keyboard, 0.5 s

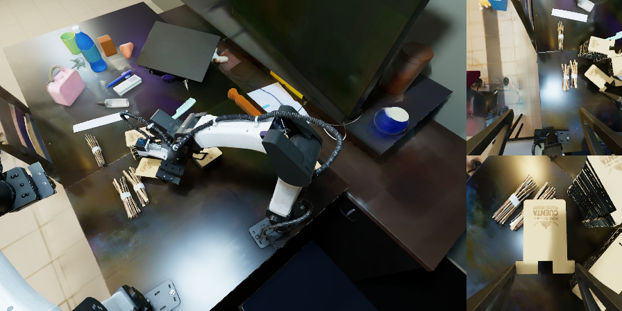R -194 663 369, -44 89 6, 17 2 98, 88. L -419 464 192, -25 89 40, 83 -2 55, 94. Camera 767, 1 85 53, 100 -1 0

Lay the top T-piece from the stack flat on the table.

R> d15 f57 s28 e20 x11
